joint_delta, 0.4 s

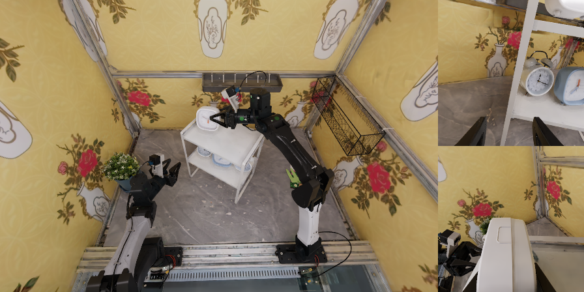R joints 28 116 128 -28 -47 5, 423 60 413, 24 95 -19, 92 -28 -27, 39. L joints 3 49 23 21 30 -5, 315 240 242, 89 -45 -7, -44 -89 14, 50. Camera -130 61 894, 64 -2 -77, -2 -100 1

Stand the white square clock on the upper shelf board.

R504489439590501498461 L500500500500500500501
